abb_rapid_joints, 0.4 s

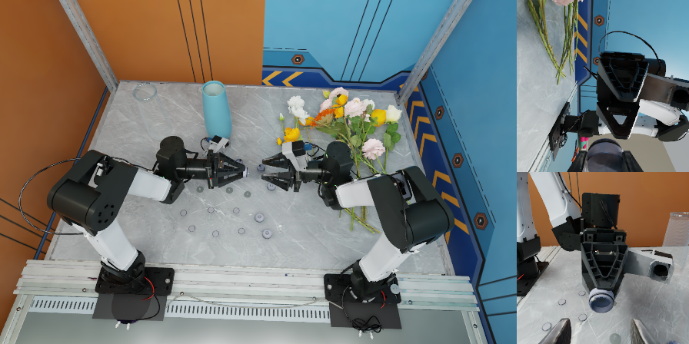R joints 21 97 31 66 -69 1, 263 -35 174, 0 100 -1, 100 0 -1, 45. L joints -22 99 31 63 68 -90, 265 33 155, 1 -100 -3, 8 -3 100, 26. Camera -139 -12 837, 51 0 -86, 3 -100 2
T_ROB_R: MoveAbsJ [20.8,97.0,31.1,65.5,-68.7,0.8], vmax, fine, tool0;
T_ROB_R: g_MoveTo 44.7;
T_ROB_L: MoveAbsJ [-21.6,99.3,31.3,63.2,68.0,-89.7], vmax, fine, tool0;
T_ROB_L: g_MoveTo 25.5;

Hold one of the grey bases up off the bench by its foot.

T_ROB_R: g_MoveTo 44.3;
T_ROB_L: MoveAbsJ [-23.3,97.8,32.5,65.5,65.9,-90.1], vmax, fine, tool0;
T_ROB_L: g_MoveTo 11.8;
